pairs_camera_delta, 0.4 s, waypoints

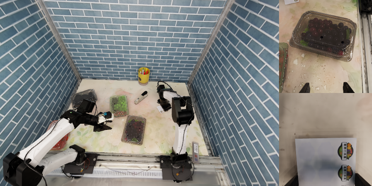R 221 123 1008, 23 50 83, 44 71 -55, 72. L -187 201 723, 71 39 59, 12 76 -64, 44. Camera 866, 3 -64 -77

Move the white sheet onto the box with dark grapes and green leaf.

R: position x=-4 y=-13 z=-10 rotation rx=-0.4 ry=-0.6 rz=+0.5 grip=-6 | L: rotation rx=-0.1 ry=+0.0 rz=+0.0 grip=-1
